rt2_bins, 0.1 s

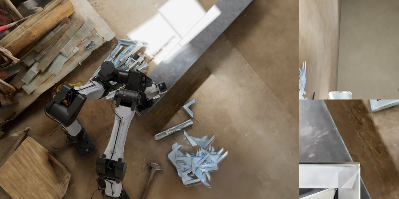R 374 83 221, 43 -12 -89, -24 -97 2, 15. L 411 146 227, 68 -73 -1, 3 2 100, 49. Camera 242 -98 1319, 11 16 -98, 82 -58 0

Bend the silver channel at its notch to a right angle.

0 137 132 124 128 128 131 255 124 137 132 128 127 135 120
